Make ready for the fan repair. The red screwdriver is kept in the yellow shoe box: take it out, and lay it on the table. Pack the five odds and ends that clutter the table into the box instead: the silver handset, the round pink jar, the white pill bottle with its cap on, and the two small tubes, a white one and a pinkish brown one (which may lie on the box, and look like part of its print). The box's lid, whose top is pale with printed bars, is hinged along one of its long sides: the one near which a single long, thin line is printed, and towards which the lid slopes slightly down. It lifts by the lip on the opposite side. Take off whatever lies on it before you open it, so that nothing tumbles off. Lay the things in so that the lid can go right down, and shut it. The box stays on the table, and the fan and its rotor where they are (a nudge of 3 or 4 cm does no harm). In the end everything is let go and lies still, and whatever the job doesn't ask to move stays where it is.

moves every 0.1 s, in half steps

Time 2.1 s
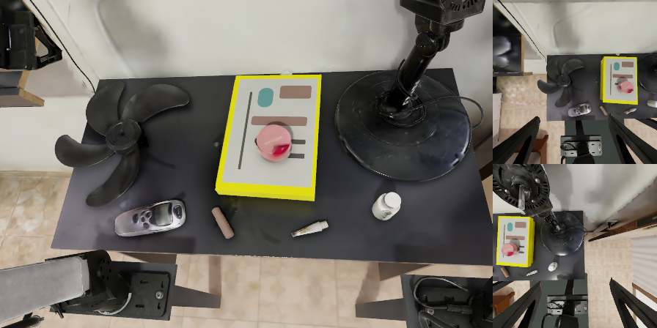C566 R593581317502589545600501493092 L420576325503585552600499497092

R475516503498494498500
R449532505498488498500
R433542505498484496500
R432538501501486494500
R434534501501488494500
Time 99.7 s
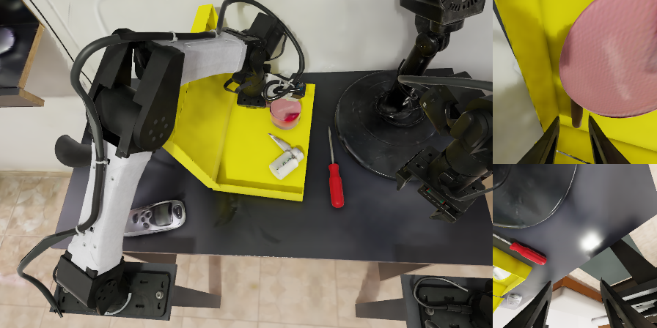C566 R560648295491599492566499425064 L486671370506596529487529405037

L492534497492496501500
L490536495492496499500
L489538493492496501500
L489540493492496501500
L490534495494496501500
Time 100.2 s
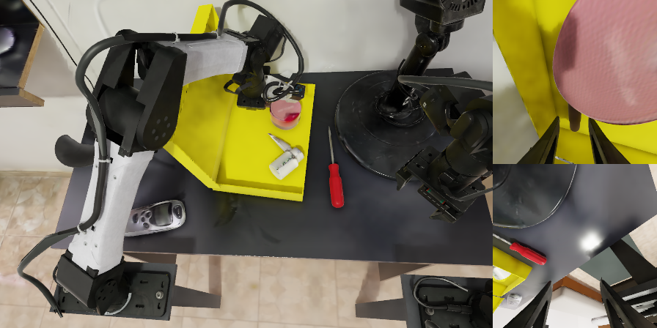C566 R560648295491599492566499425064 L485674369505596526487527404037

L494520497
hold
L504498502
L504498502
L502496502
L502496502
L502498502
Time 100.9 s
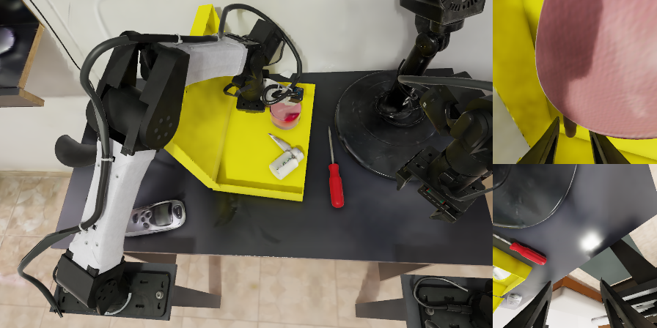C566 R560648295491599492566499425064 L485676369504597525488525404037

hold
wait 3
L504480502
L508462505
L504432496
L503410486
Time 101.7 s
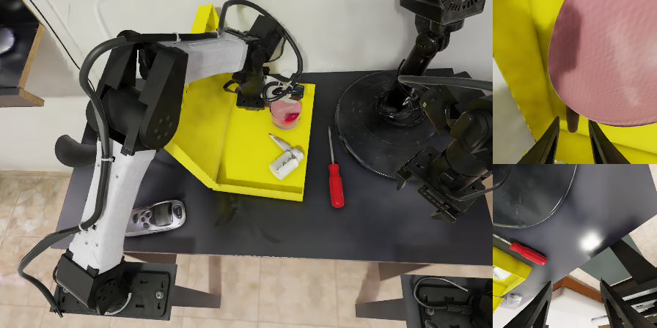C566 R560648295491599492566499425064 L484673369503597523488523403037

L501400468
L503392456509502495500
L497408431506502497513
L497432415504502498513
L498444409504502500506
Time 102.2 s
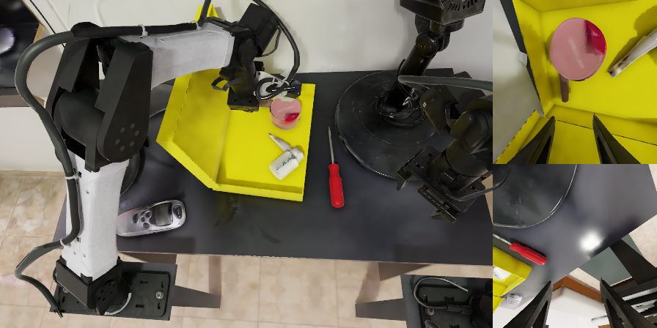C566 R560648295491599492566499425064 L483659359505597525489525404049

L497458433
L495456437506500501517
L489456430506500503517
L485454412506500503509
L493458437508500503500
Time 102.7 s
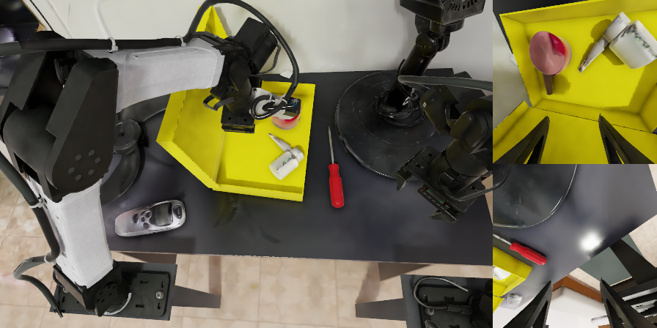C566 R560648295491599491566499425064 L482653345506597525488526404065

L491462437508500503519
L486468428506498505519
L482466410506500505509
L487468434508500503500
L485472434508498503508
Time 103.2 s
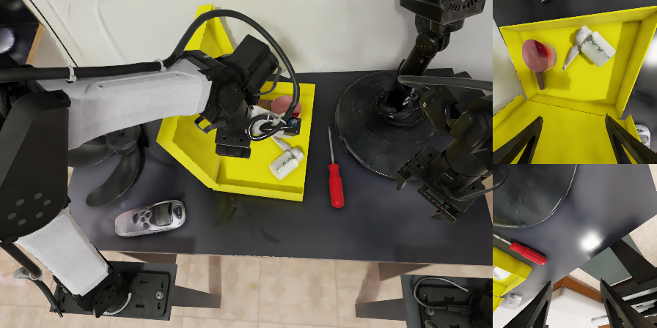C566 R560648295491599491566499425064 L481648333506596527487528405084

L478478425508498505507
L478478409508498505500
L483478434508498503500
L479482435508496505500
L470488424505496507500
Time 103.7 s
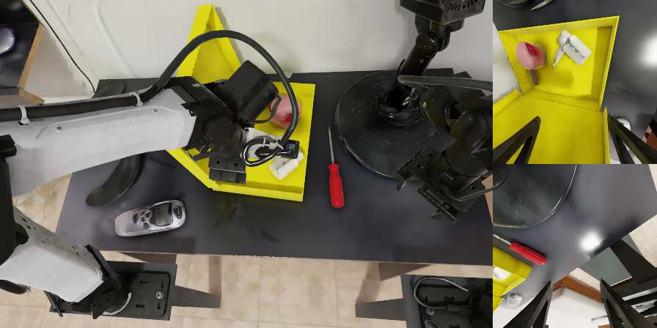C566 R560648295491599491566499425064 L479644318506595530487531406090

L466488408505498507500
L473486433506498505500
L467488436508496505500
L457494429506496505500
L449492414506498505500
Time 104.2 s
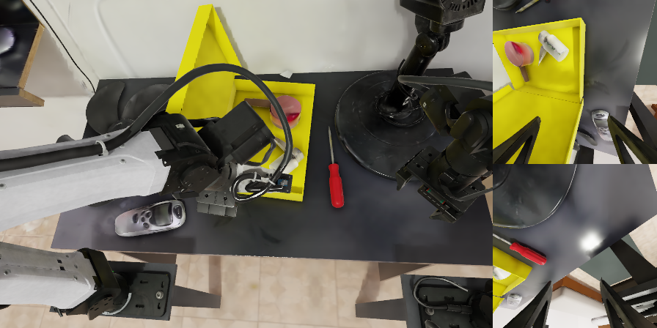C566 R560648295491599491566499425064 L475642303506595532486532406090

L460492439506496503500
L451496446504496500500
L438500443502496498500
L441502449
L446502462500498498500
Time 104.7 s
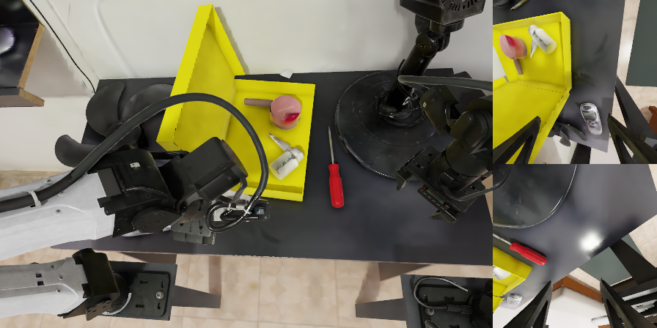C566 R560648295491599491566499425064 L468640293509594533489534407090

L439510469498498498500
L419522471492496499500
L410530480486492497500
L413536483484494500500
L415544483480496502500
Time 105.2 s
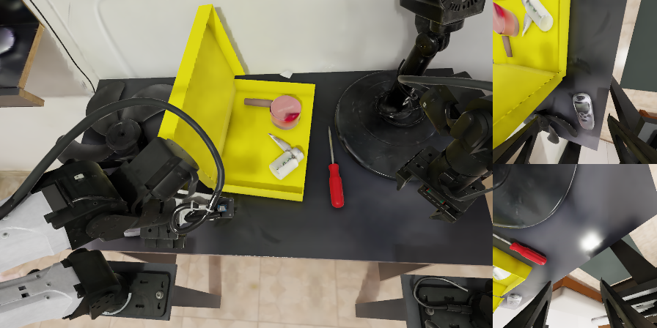C566 R560648295491599491566499425064 L454642292510595531501531405090

L419548485477496504500
L417554485475496503500
L442542482479504504500
L445542484479504504500
L441546490477500504500
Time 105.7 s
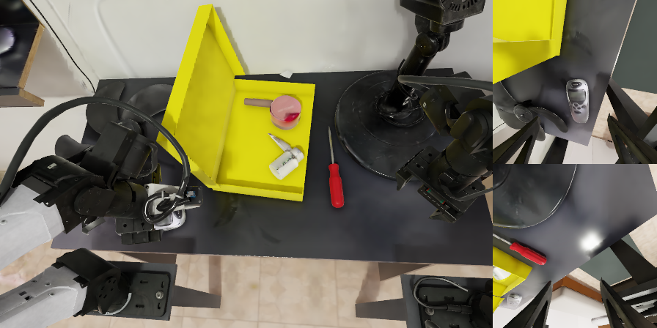C566 R560648295491599491566499425064 L439648293507597521513520403090

L433552491477496504500
L449546484479502504500
L460540484481504504500
L465534486486504502500
L465532486486500502500
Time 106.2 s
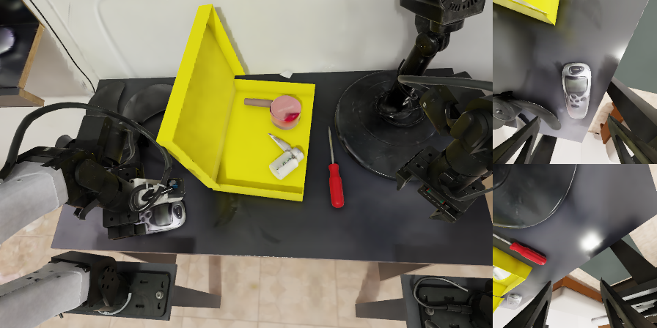C566 R560648295491599491566499425064 L429655295503599511520510403090

L471528485488502503500
L478524484488502503500
L481520486490502501500
L483518488492502501500
L483516490494502501500
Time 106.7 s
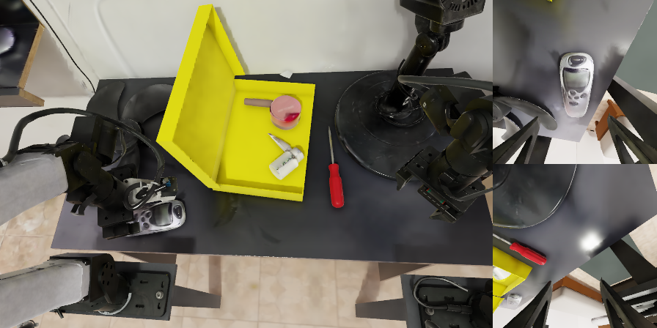C566 R560648295491599491566499425064 L424658295502600505524505403090

L485514490494502503500
L485514490492502503500
L489510491494504501500
L491504493
L494500497
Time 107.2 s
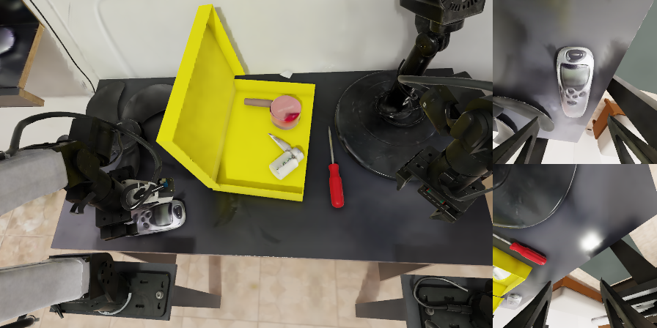C566 R560648295491599491566499425064 L423660294502600502525501403090

L496500498
hold
hold
hold
hold
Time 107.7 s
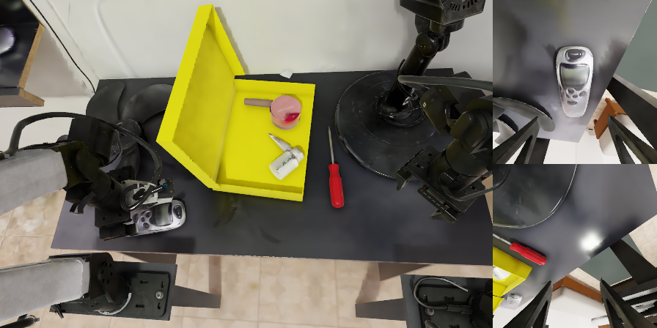C566 R560648295491599491566499425064 L422660294502600502523501403090

hold
hold
L495518489509500491500
L492538483518500480500
L501552472513502477500
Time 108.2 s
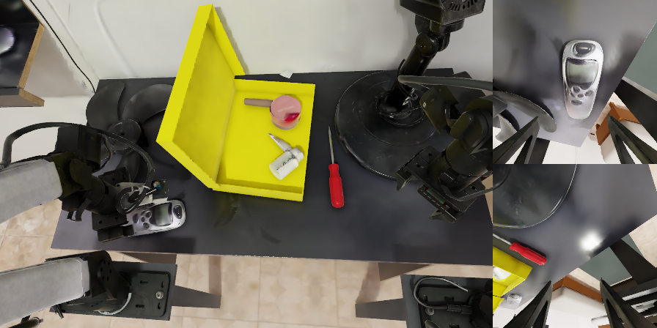C566 R560648295491599491566499425064 L419664294504599511526509404090

L515554469504508478500
L524556482500510484500
L526560487495506487500
L524552484493504491500
L524542480491502491500
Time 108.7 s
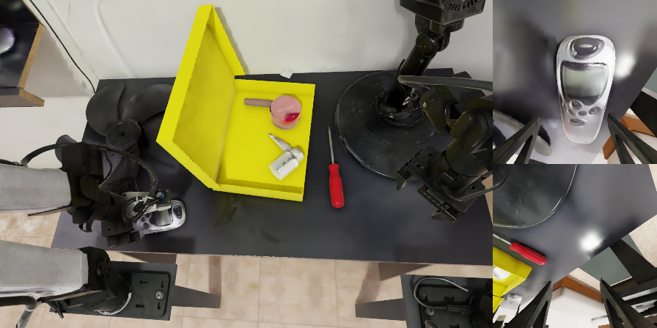C566 R560648295491599491566499425064 L420674296509598515524512404090

L522530480493502491500
L522522482493502493500
L520514480493500493495
L518510480493500493495
L516508482495498493494
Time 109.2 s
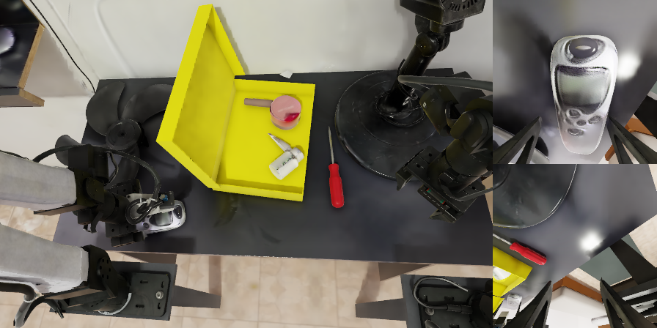C566 R560648295491599491566499425064 L420676295510599514523511403086

L516508482495500493494
L516508482495500493494
L514506485495500493494
L511504493498498496494
L506502497498498498494
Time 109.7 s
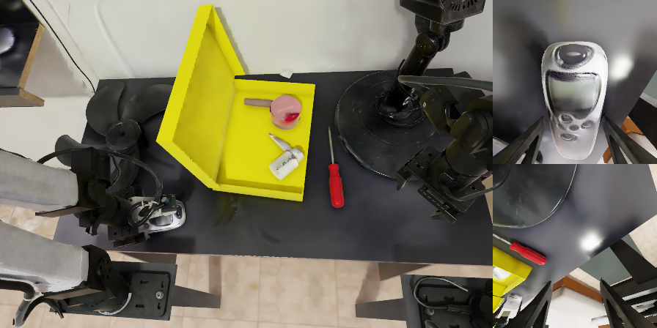C566 R560648295491599491566499425064 L422677293513599512524509403075

L502500498498500500494
L500500500500500500494
L500500500500500500494
L500500500500500500494
L500500500500500500494
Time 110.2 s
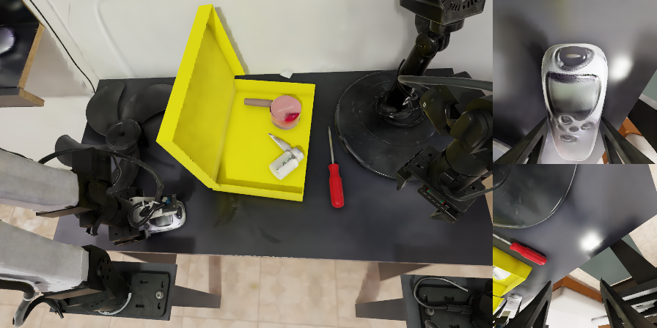C566 R560648295491599491566499425064 L422677293513598512524508403066

L500500500500500500494
L500500500500500500495
L500500500500500500495
L500484502500500500507
L499470506
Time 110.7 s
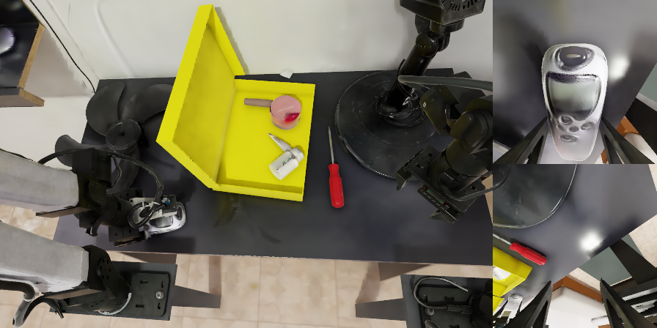C566 R560648295491599491566499425064 L423677291513599509524506403066

L498442514
L494420534512500503500
L491436543516500504500
L491462545516500504500
L493482529510500503500
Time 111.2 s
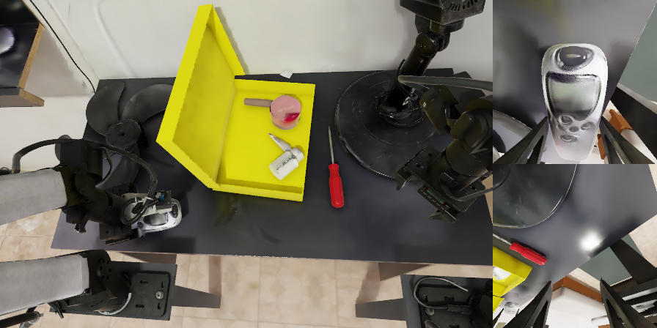C566 R560648295491599491566499425064 L423668292514599509524506403066

L494486521508500503500
L493486523508500503500
L493486523508500503500
L494486521508500503500
L496490516
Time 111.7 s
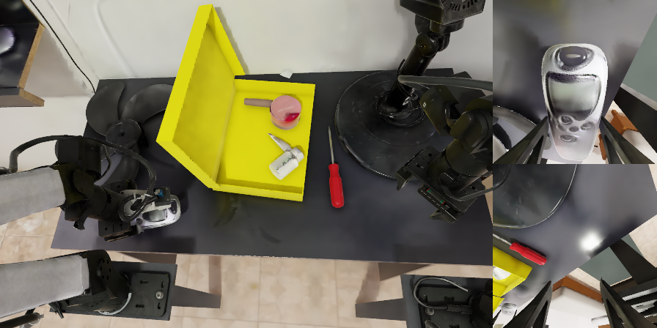C566 R560648295491599491566499425064 L423667294513598512524508403066

L497496508
hold
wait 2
L509484495500498500500
L519466490500496500500
L550442483502488500500
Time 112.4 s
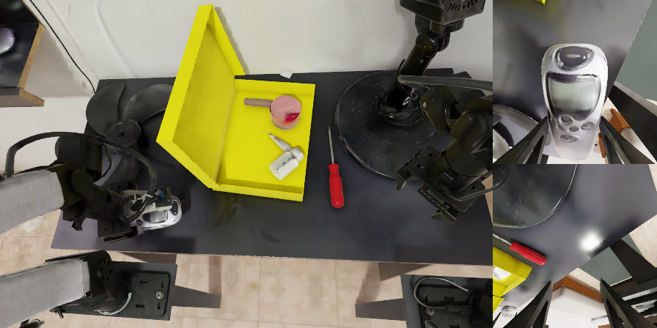C566 R560648295491599491566499425064 L425663292513599510522507403066

L572428482506480501500
L578436482506470499500
L570446487506462499500
L564456485502458498500
L541470492502462500500
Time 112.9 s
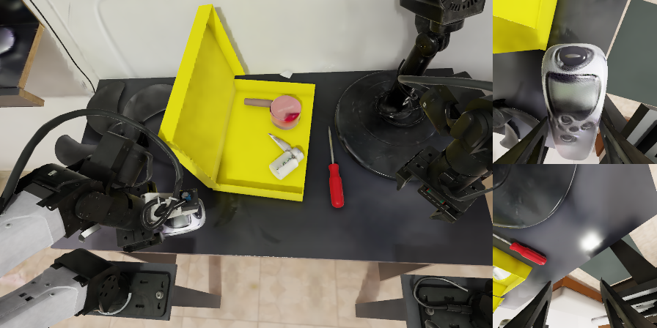C566 R560648295491599491566499425064 L442651286513598513527509404066

L544476501502458500500
L554476504502456502500
L568472501500454502500
L569478509500446502500
L571486518500442504500
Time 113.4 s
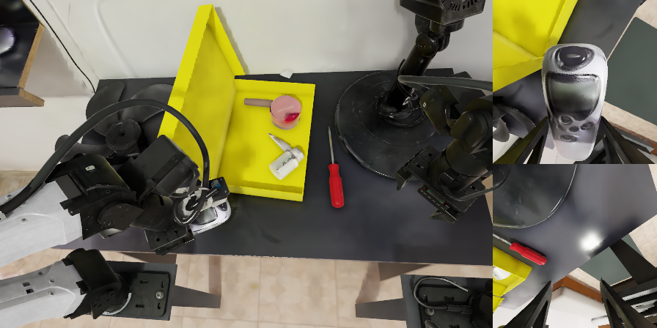C566 R560648295491599491566499425064 L456646285509599513545508411066

L554492522504448502500
L559492531506448503500
L562492539506446503500
L550494536506456501500
L548496543506456501500
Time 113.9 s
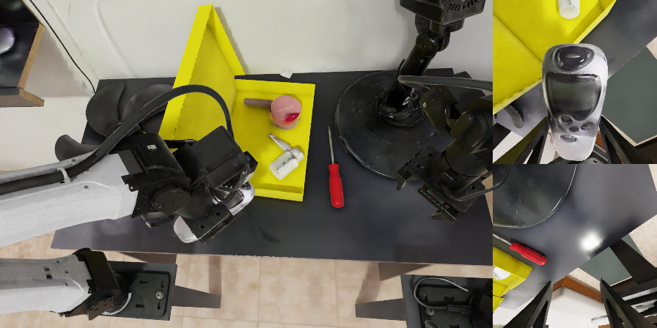C566 R560648295491599491566499425064 L469644289503599515566509425066

L553494550506454501500
L543498545506464503500
L535498550506462503500
L532498562506458505500
L524500555506464505500
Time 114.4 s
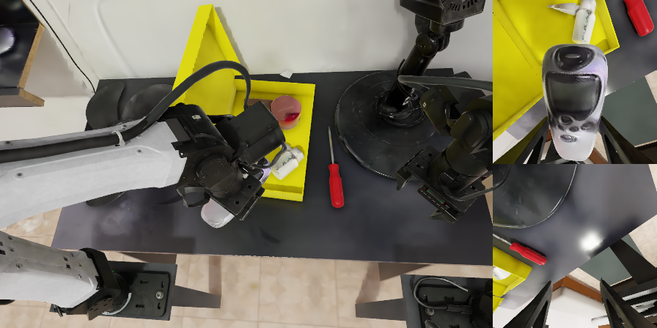C566 R560648295491599491566499425064 L481642299500599516582509444066

L513504564504460502500
L506506575504454502500
L504508591504448502500
L500512593504446502500
L492514594504446502500
